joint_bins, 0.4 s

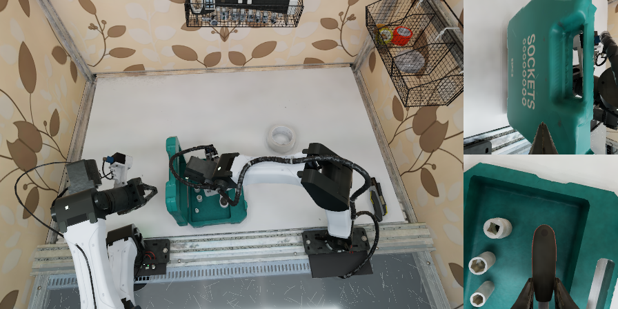R joints 68 112 78 -43 19 51, 201 52 58, 39 8 -92, 26 -96 3, 20. L joints 16 33 46 -82 43 -4, 123 223 200, 45 -58 -68, 3 -75 66, 0. Camera -175 31 917, 49 -3 -87, -6 -100 0

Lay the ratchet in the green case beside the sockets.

128 128 128 128 128 129 18 128 128 128 128 128 128 0
